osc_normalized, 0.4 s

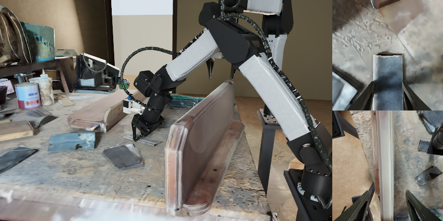R 219 -33 225, 5 26 -96, 98 -20 0, 66. L 480 27 12, 44 -17 -88, -36 -93 0, 51. Camera 220 812 354, 20 -94 -29, -98 -21 0

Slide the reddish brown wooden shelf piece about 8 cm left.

[0.000, 0.000, 0.000, 0.000, 0.000, 0.000, -0.42, -0.093, 0.114, 0.247, 0.012, 0.015, -0.049, 0.15]
